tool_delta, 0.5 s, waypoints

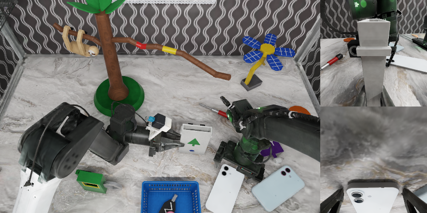R 222 700 249, -8 98 -16, 87 -1 -49, 89. L 66 656 329, 99 8 -12, -12 0 -99, 20. Camera 714, 1 82 57, 100 -1 0

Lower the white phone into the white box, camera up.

R501498500501500500443 L500500500500500500480
